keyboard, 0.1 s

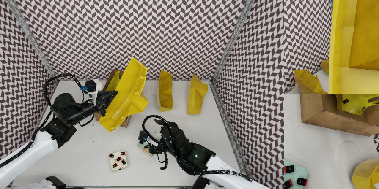R 46 663 340, -48 53 70, 30 -65 70, 94. L -111 497 424, 81 -6 59, 59 1 -81, 3. Camera 870, 0 77 64, 100 0 0

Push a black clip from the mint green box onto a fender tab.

R> a3 f8 w1 k2 q1 l3 L> a11 r8 s2 i3 q2 l2 x3
